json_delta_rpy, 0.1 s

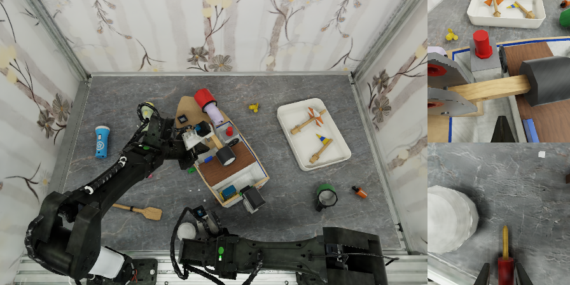R 88 48 27, 33 18 -93, 46 -89 -1, 26. L 343 62 130, 25 -77 -59, -95 -31 0, 0. Camera 2 36 858, 45 0 -89, 0 -100 0

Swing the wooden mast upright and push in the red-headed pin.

{"right": {"position": {"x": -0.4, "y": -0.5, "z": -0.6}, "rotation": {"roll": -0.1, "pitch": -0.2, "yaw": 0.0}}}
